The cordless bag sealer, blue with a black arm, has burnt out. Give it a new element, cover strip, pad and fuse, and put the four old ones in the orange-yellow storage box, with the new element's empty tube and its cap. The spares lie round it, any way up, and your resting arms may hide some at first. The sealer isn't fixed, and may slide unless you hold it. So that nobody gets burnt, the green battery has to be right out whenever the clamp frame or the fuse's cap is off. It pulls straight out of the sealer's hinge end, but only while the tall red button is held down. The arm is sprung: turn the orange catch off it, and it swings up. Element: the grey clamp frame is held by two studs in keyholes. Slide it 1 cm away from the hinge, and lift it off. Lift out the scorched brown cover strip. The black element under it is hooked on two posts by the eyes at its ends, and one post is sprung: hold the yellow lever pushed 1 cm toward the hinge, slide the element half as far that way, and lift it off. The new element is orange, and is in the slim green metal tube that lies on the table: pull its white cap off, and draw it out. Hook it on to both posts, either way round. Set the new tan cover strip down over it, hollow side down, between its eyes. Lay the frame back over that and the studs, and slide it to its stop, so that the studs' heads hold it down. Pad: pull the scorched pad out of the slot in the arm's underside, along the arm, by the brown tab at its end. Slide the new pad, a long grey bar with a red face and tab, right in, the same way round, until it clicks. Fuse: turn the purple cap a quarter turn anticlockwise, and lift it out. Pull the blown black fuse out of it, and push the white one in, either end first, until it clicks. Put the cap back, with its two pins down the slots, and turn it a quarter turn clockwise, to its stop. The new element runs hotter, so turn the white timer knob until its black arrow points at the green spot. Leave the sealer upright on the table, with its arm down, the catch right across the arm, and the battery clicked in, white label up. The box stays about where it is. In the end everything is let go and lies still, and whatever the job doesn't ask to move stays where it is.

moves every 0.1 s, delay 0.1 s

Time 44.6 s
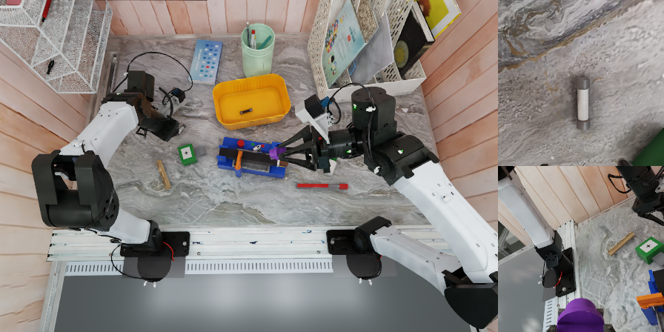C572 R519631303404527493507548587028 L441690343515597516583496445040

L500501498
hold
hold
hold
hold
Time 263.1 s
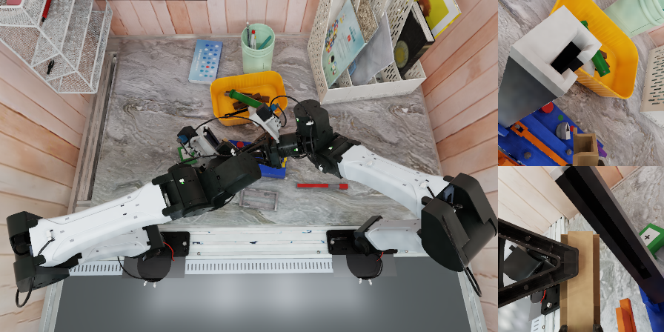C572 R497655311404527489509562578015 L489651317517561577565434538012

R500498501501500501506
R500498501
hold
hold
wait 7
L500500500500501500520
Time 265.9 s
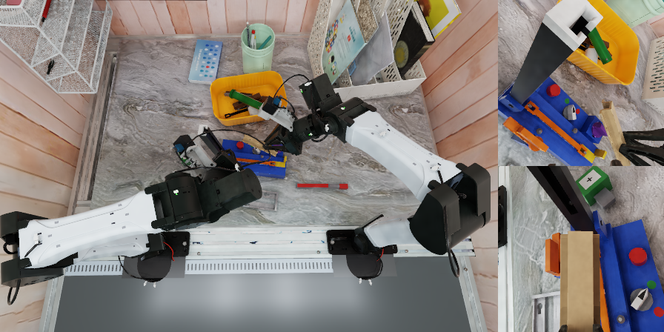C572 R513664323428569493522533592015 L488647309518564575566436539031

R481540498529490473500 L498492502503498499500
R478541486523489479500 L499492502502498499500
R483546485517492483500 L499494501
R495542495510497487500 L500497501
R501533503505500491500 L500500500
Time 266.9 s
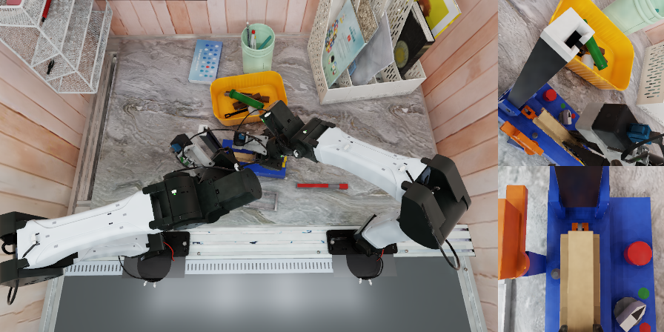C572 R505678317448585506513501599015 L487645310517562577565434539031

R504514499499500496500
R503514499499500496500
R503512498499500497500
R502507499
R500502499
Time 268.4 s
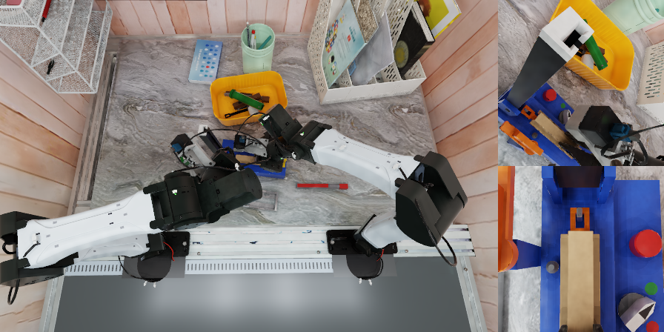C572 R506683317451587506513501599015 L488645310517562577565434539031

R501507500
R502509499
R501510500
R501509500
R501509500
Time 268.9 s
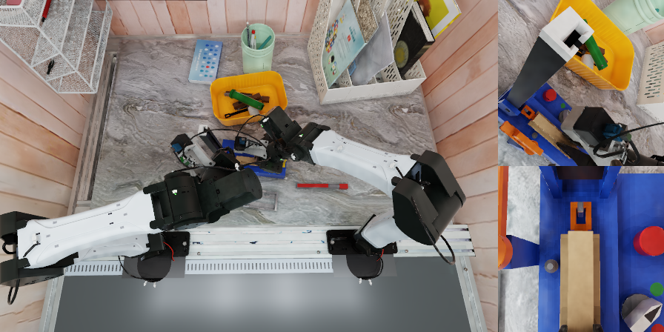C572 R506686317452587506513501599015 L488645310517562577565434539031

R501506500
R501504500
hold
R501502500
R501502500
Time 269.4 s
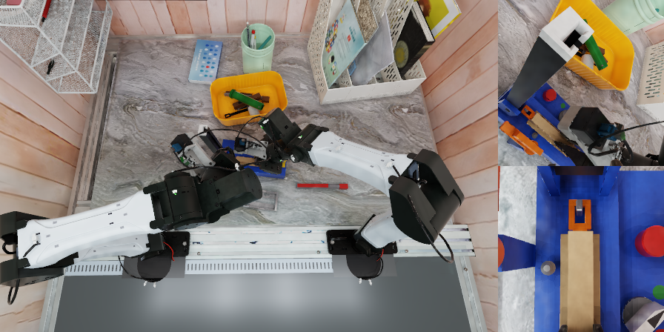C572 R506686317451587506513500599015 L488645310517562577565434539031

R501502499
R502502499
R502501499
R502501499
R502501499
R502501499
R502501499
R502501499
R502501499
R502501499
R501501499499500499514 L502502498499507506500
R501501499499500499511 L504505497498513511500
R501501500500500500507 L508507494496522516506
R499499502 L511508493495528519506
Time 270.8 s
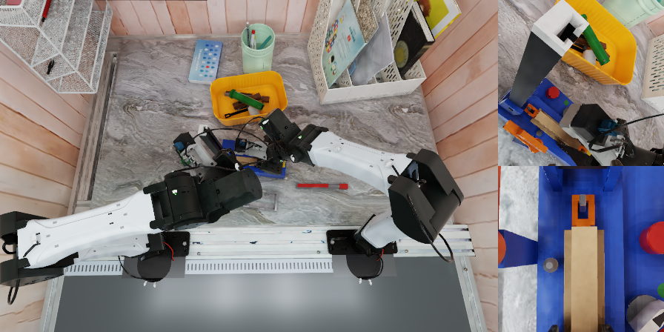C572 R506687316452588505513501599026 L489646308519565574573441533033

R499499502 L514508491494533522508
R499499502 L514508491494536523505
R501487501500501500500 L514507491494538525508
R504474500 L513510491494539526506
R520467497500502501500 L511511490493540528509
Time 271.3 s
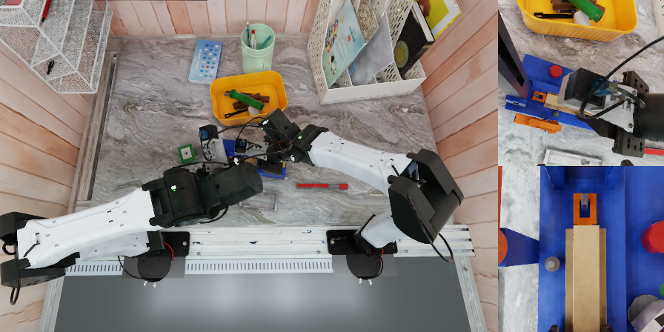C572 R507687316454589503513503599026 L495649304528576558594465501046

R533460495502503504500 L509512489493540528506
R555462490502504506500 L508512489492540529509
R571472480500504505500 L507512489492539529506
R577481477499504505500 L507512489492539528509
R575482477499504506500 L507512489492539527506
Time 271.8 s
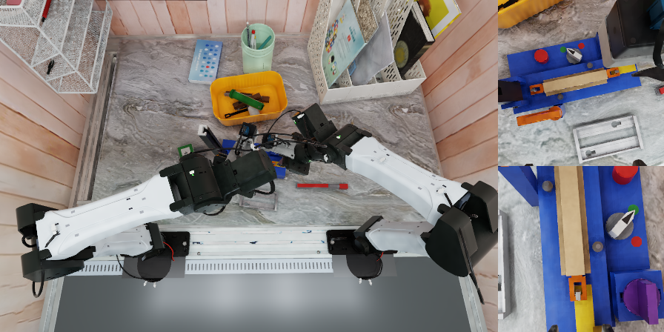C572 R531677313452587511524501597026 L501654300522590539591496458059

R566481485501506507500 L509512489492541525508
R558481490502508507500 L513512489493542523506
R539485492502505506500 L513519488492543521508
R524488491501502506500 L513525488491543519506
R506491490500498505500 L513535487490544516508
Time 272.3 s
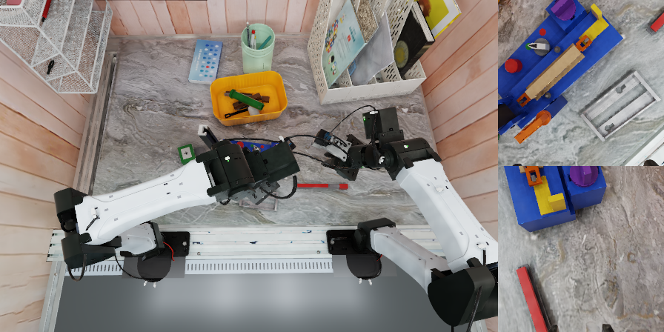C572 R557672312452585522540500591026 L507661295510598520553512416073

R498493492500497505500 L514540488490544513505
R495493494501497505500 L511549488489543511508
R495493496501497505500 L506558488488541511505
R495493496502498504500 L503559488487535510506
R495492497502498504500 L502554490487529508500
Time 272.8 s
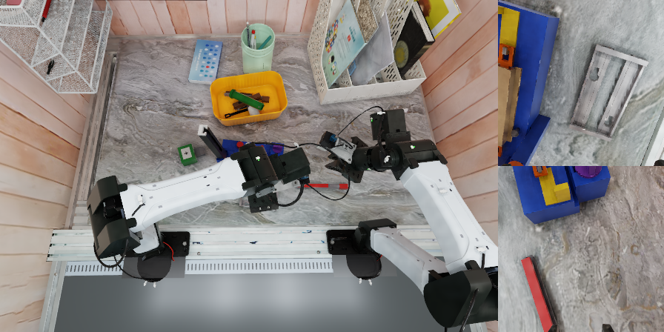C572 R557672311450584520539501592026 L509678290498600505509506401082

R495493497501499503500 L503539492490521504500
R497496498 L503528494492515502500
R498498499 L502516496494509500500
R499498501 L500510497496504500500
R500498501 L497507498497501501500
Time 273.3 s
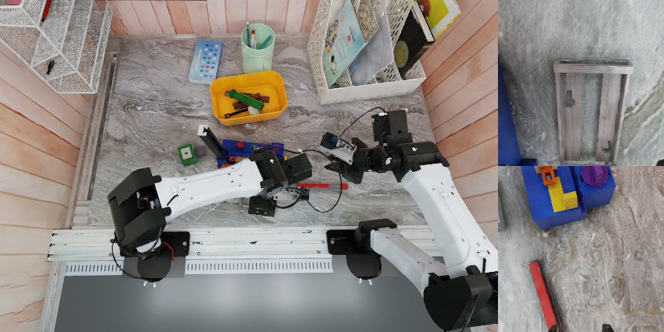C572 R556671310448583520538501593026 L511687288496600499490499401084

R500498501 L496507498497500501500
R500498502 L496507498497500501500
R500498502 L495507498497500501500
R500498502 L496506498497499501500
R500498502 L496505499
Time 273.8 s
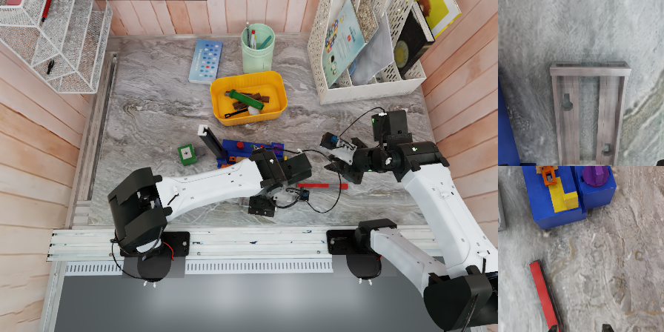C572 R556671310448583520538502593026 L510688288495600498489497401084

R500498502 L499502499
R501499502
hold
hold
hold
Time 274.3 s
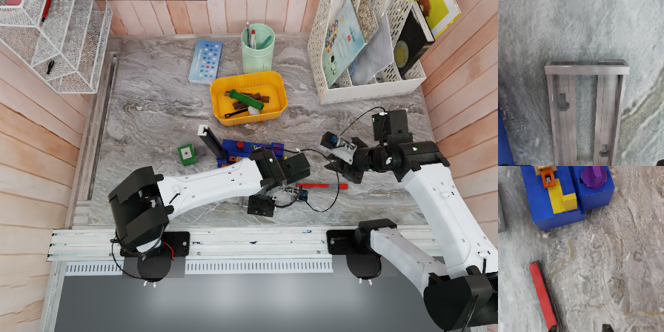C572 R556670310447583520538501593026 L510689288495600496490496401084

L503508500501501499500
L507516500
L506523499
L505525498
L503520498501501499500
L505515499
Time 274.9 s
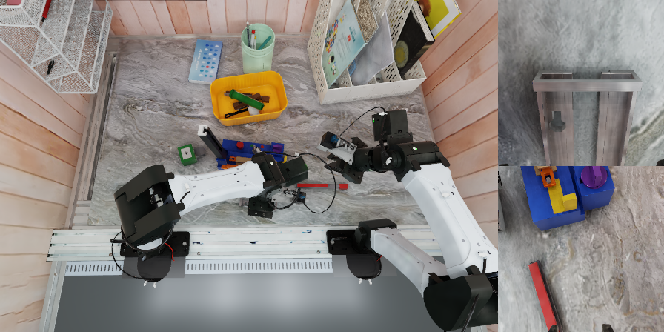C572 R556670310447583520538501593026 L509697287494600496490495401084

L507510500
L506509499
L504505498501501499495
L503503498500501500495
L503501498500501500491
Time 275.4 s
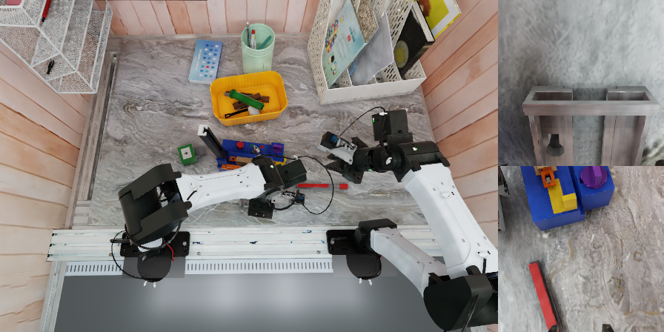C572 R556670310447583520538501593026 L510701288495600496490495401079

L503500498500501500493
L503499498
L504498498
L503498498
L503498499
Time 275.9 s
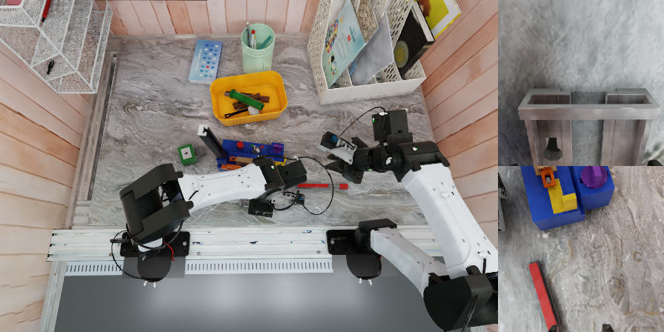C572 R556670310447583520538501593026 L510701287494600496489495401074

L503498500501500499495
L502498501501500499495
L502498501501500499490
L502498501501499499490
L502498502501499499490
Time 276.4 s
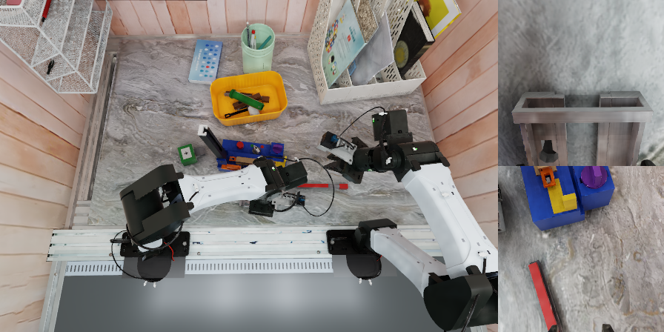C572 R556670310447583520538501593026 L510701287494600496489495401061

L502498501501499499490
L501499501501500500490
L500499501500500500490
L500499501500500500495
L500499501500499500495
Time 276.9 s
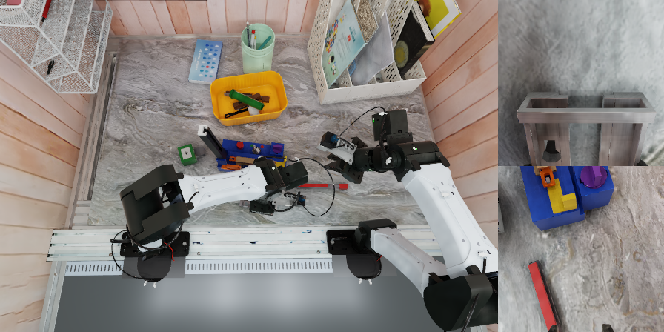C572 R556670310448583520538501593026 L511701287495600496489496401058

L492487497499498503495
L484474494498496506505
L484452490500493505500
L484433488502492502500
L489419488504492498500
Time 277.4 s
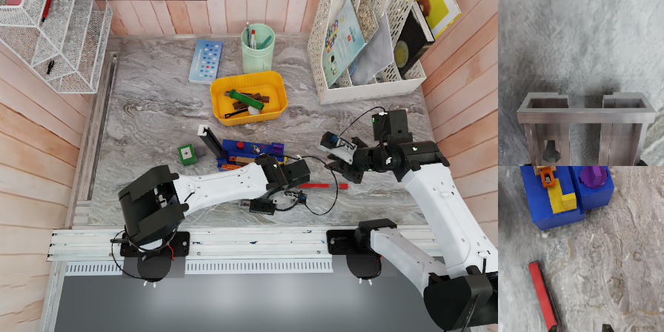C572 R556670310448583520538501593026 L511687285495600496494496400058

L491416491506493496500
L488427502505497497500
L484439512504500498500
L478454527501504500500
L475463539500508501500
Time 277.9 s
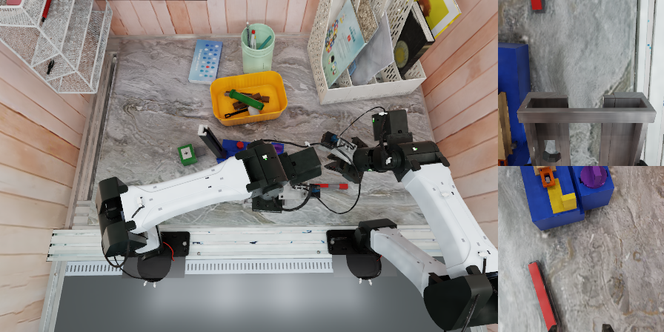C572 R556670310448583520538501593026 L513662287505600501496502400058

L473475557499508501500
L475487566498509502500
L483505567497507501500
L492515565497506500500
L504533542497506501500
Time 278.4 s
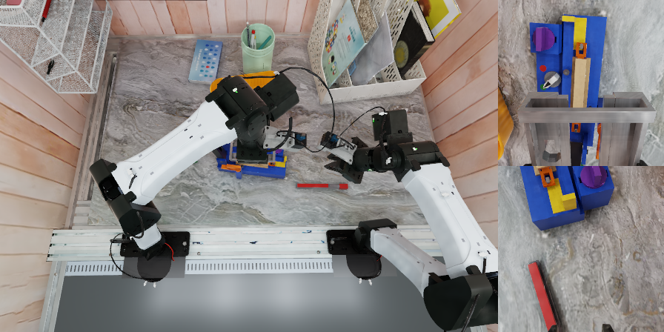C572 R556670310448583520538501593026 L505656316506600503497503400058

L514546526498506501500
L513562499496506506500
L511572482493505510500
L509556478495504509500
L506536482498502506500
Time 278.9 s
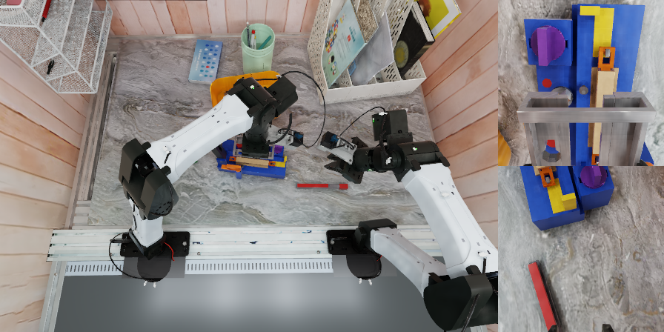C572 R556670310448583520538501593026 L508678316496600495490495401058

L503514493
L499505499
L497508501
L496513501
L495515500
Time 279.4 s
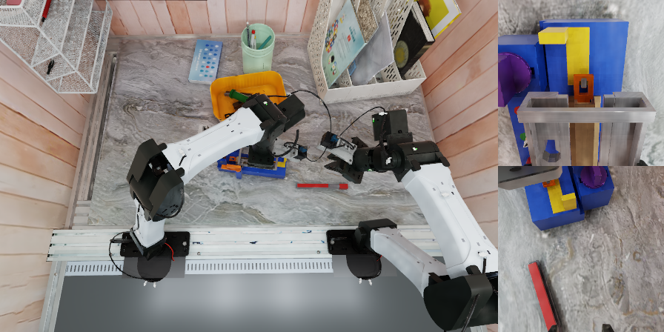C572 R556670310448583520538501593026 L510682314496600496490495401058

L495514500
L496511501
L496509501
L496506501
L495506500
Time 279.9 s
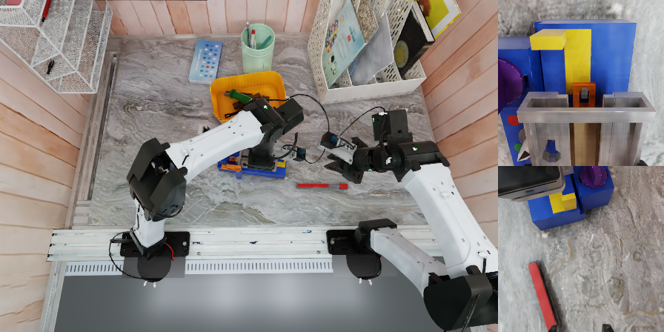C572 R556670310448583520538501593026 L510685314497600497490496401058

L494506499
L494505499
L494505499
L494504499
L495503499
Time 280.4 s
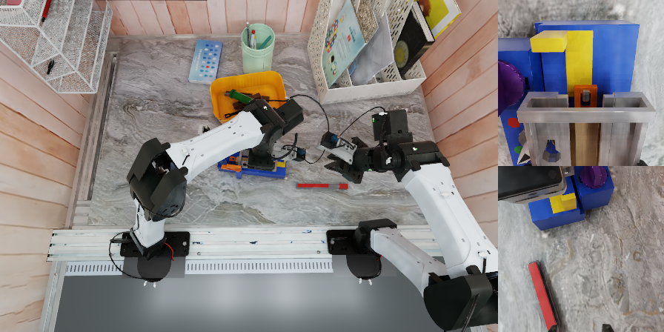C572 R556670310448583520538501593026 L509686314496600496490496401058

L497502499
L498501499
hold
hold
hold
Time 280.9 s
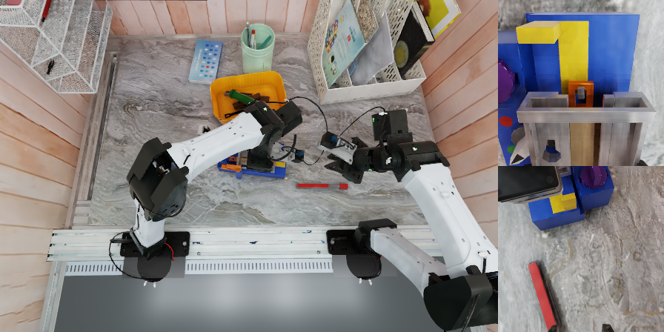C572 R556670310448583520538501593026 L509687314494600496490496401058

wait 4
L498500502
L496501504
L496501504
L497500504
L498499503
L499500503
L499502502
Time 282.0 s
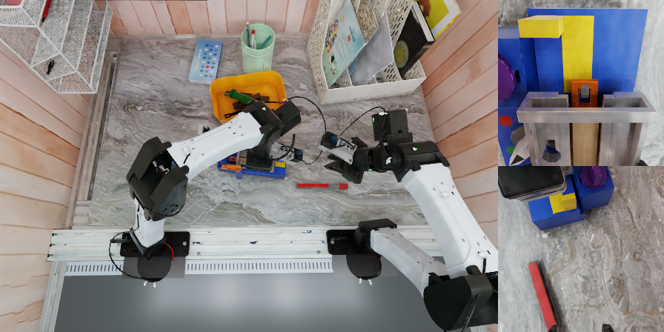C572 R556670310448583520538501593026 L508688314494600496491495400058

L499503502
L500505501
L500505501
L500505501
L500504501
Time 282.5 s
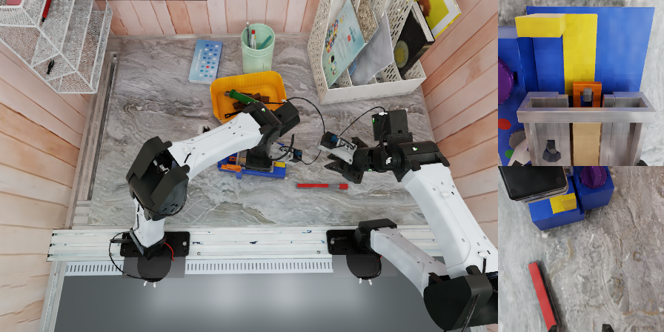C572 R556670310448583520538501593026 L508689314495600496491495400058

L500502501
hold
hold
hold
hold
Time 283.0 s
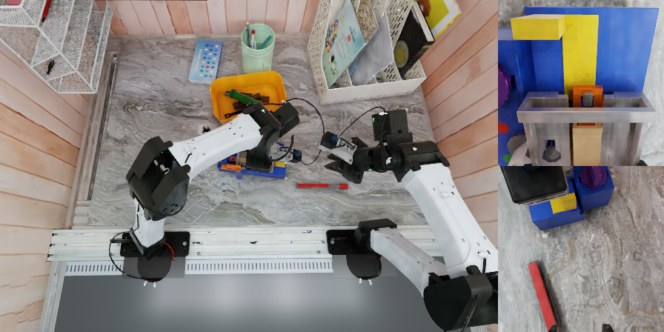C572 R556670310448583520538501593026 L508690315495600496491496400058

L499502501
L499505501
L500504501500500500519
L500503501500499500519
L500502501500499500513
hold
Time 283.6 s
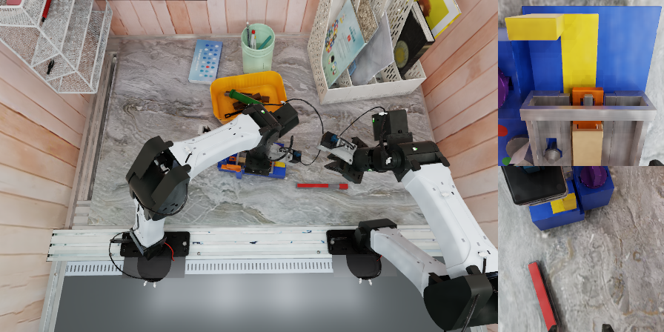C572 R556670310448583520538501593026 L508691315495600496491496401076

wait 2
L496497497499500502500
L493492494498500504500
L494480492498499502500
L498468491499498500500
R499500500495509501500 L496456478500497498495
R498501501489518502500 L493448463500496496495
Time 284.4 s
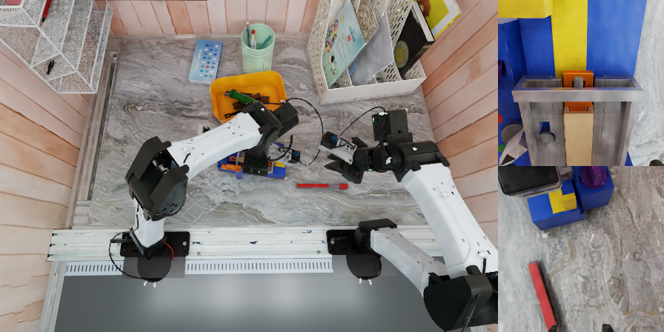C572 R556670310448583520539502592026 L506686314494600496492495400075

R493500501484527502495 L487446447499496496490
R487498501481532502495 L484450436497497496492
R480495503479537502493 L486458435494499493490
R477493506478541503494 L490462439492502489491
R474494509479545503493 L479478462492501486490
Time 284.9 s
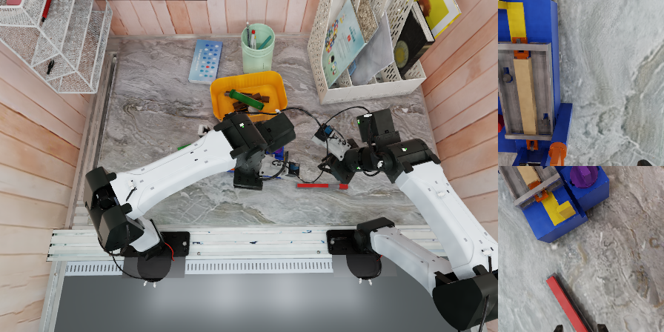C572 R549670309453587517565522573017 L502665294504600498491498400058

R473496512480547504494 L467491482493500484491
R470501513482548504494 L451507499495496485491
R467504515485549505500 L446513509498494485494
R464509511487547504500 L460512508501497486500
R462512509488544503500 L475508506502499487500
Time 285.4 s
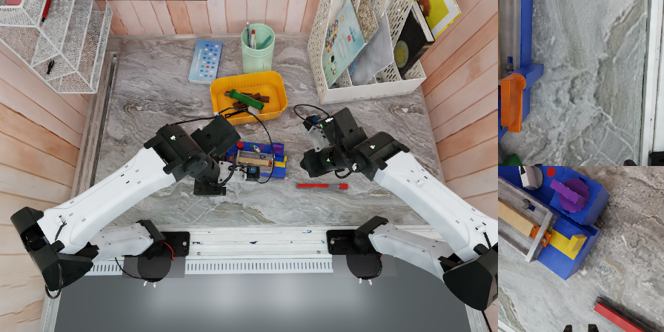C572 R536673309460590516590535527010 L478667292518598494504494400046

R463512508491537502500 L496502502502504489500
R466511509494531501500 L507499500500505492500
R475506510498524501495 L511497499500505494500
R482502511500518501495 L510497499499504495500
R490498511502513502495 L509498498499503496500
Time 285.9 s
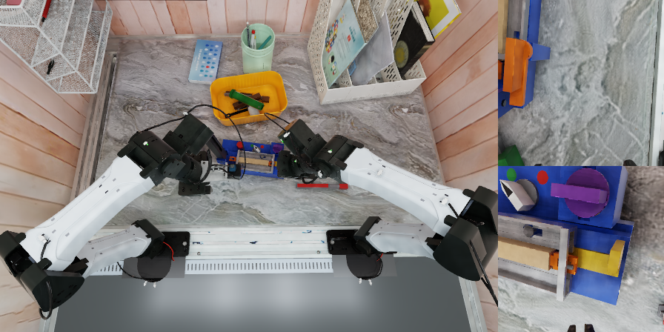C572 R524680308467593516594535494000 L476668293524597496502496400046

R495496510503508501500 L508498498499503496500
R497496508503505501500 L507498498499503497500
R498496507503503500500 L506499498499502497500
R497496506503502500506 L505499499
R497496506503502500500 L503499500
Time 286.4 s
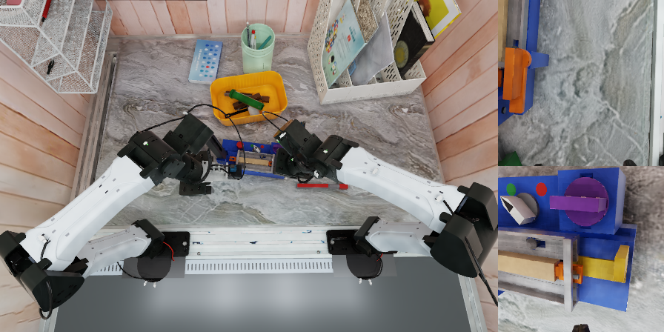C572 R524679309467593518593535488000 L477668293527596495500495400046

R498497505503501500500
R499499503
hold
hold
hold
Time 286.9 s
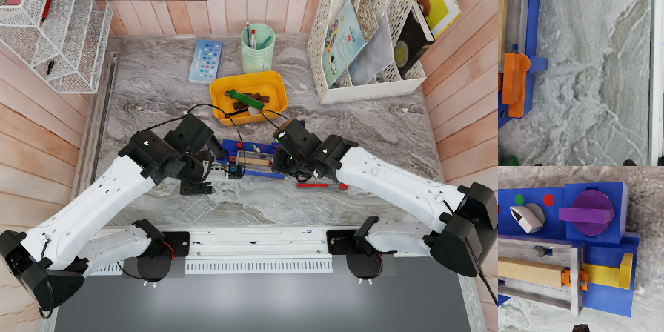C572 R523679310467592521593536488000 L478668293527596495500494400046

hold
R499511500
R497521501
R498524500
R501523497
R502515498
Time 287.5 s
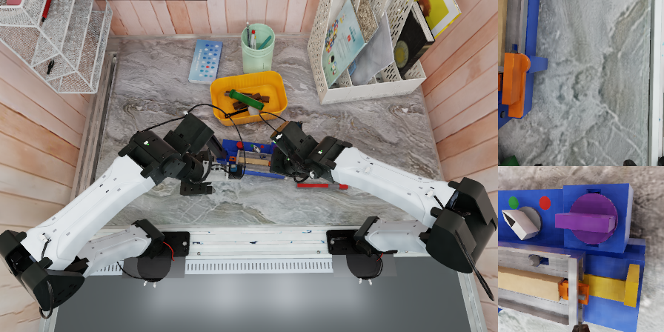C572 R522684311467592521593536488000 L478668293527596495500494400046

R501510499
R499508499
R498508498
R496508498
R494505499
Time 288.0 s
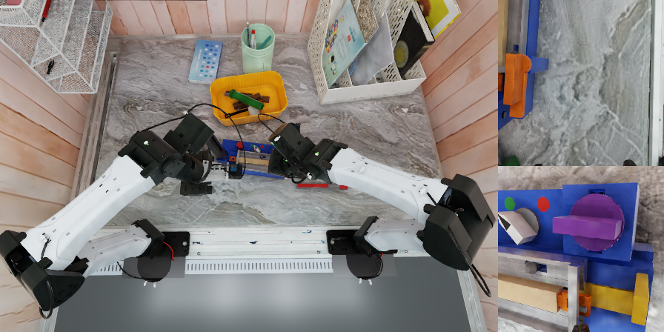C572 R521685311466592522592537489000 L478667293528596495500495400046

R492505500
R492505500
R496506499
R499506498
R507506494497501498500
